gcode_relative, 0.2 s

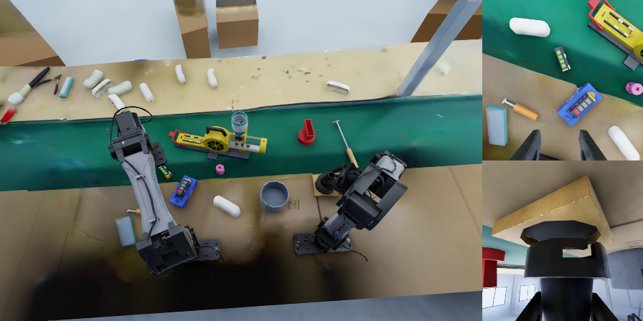R 206 -280 75, 37 59 -72, -82 57 4, 42. L 235 318 231, 35 12 -93, 33 -94 0, 36. Camera -193 49 982, 48 -1 -88, -6 -100 -2

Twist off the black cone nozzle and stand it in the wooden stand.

T1 G91 G1 X-1.1 Y1.6 Z-4.9 A-0.3 B0.5 C-0.3 S0.0
T2 G91 G1 X0.0 Y0.0 Z0.0 A0.0 B0.0 C0.0 S36.3
